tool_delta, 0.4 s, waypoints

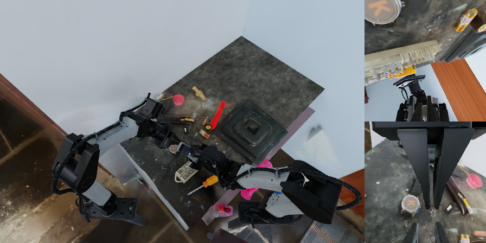R 3 823 332, -65 44 62, 48 -39 78, 19. L -28 815 355, 75 65 -13, 48 -39 78, 5. Camera 936, -2 87 49, 100 2 0

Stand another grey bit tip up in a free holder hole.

R516506503500505501501 L500500500500500500495
